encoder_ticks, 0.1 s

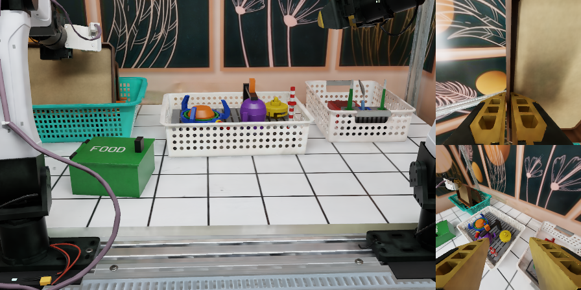R joints -5 84 72 -17 -43 -19, 426 -234 289, 70 61 -36, 65 -76 -3, 59. L joints 9 104 75 11 6 93, 553 372 223, 94 4 -33, -33 0 -94, 3. Camera -572 51 403, 93 -4 -37, -4 -100 0
1993,3005,2863,1856,1558,1834,59,2149,3236,2897,2169,2118,3101,3

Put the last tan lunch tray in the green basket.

1993,3005,2863,1856,1558,1834,60,2153,3251,2833,2286,2123,3096,0
